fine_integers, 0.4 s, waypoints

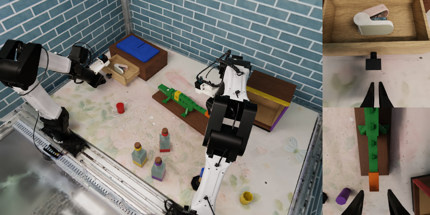R 390 -164 122, 2 17 -99, 99 -16 0, 39. L 312 374 47, 61 -7 -79, -12 -99 -1, 8. Camera -164 -296 817, 51 35 -78, 57 -82 0
39036,-16350,12158,-22976,-19622,-1966,3948,31212,37370,4688,29408,-1862,10027,846

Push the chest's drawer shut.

39030,-16348,12163,-22984,-19628,-1981,3964,31751,37521,5404,29220,-1815,10570,756
